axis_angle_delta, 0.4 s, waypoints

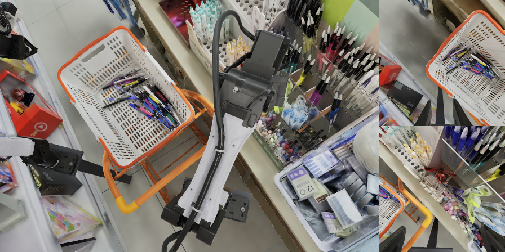R 280 -353 312, 50 0 -87, 3 -100 2, 92. L 293 325 274, 44 0 -90, 5 -100 2, 24. Camera -11 -356 907, 25 20 -95, 25 -96 -14

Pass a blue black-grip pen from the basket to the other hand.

left position: 1.9 -10.0 -9.1; rotation: -0.39 0.19 0.90 29.5; gripper: 1.6
